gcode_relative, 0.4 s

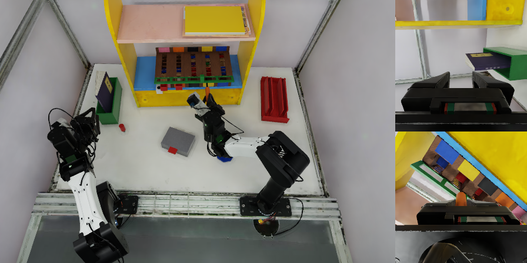R 384 -71 213, 100 5 -4, -7 78 -62, 18. L 271 350 250, 98 -8 -16, -16 2 -99, 35. Camera -198 -24 969, 49 -1 -87, 1 -100 1

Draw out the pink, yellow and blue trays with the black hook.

T1 G91 G1 X-45.1 Y-5.9 Z-2.0 A10.5 B0.4 C-0.6 S0.0
T2 G91 G1 X0.0 Y0.0 Z0.0 A0.0 B0.0 C0.0 S36.2
